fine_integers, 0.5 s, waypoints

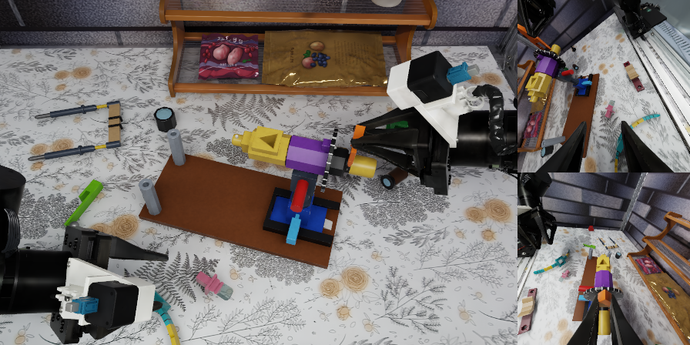R 274 -126 240, 34 87 -35, 94 -28 21, 15. L 142 113 156, 21 -80 -56, -86 12 -50, 49. Camera -30 4 590, 59 -2 -81, -2 -100 1
27423,-12560,24003,-16814,-14500,-13573,1506,14235,11342,15569,14148,-21021,12654,4915

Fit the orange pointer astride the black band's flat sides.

27291,-12483,23593,-16734,-14556,-13555,0,14250,11347,15573,14163,-21022,12657,4891
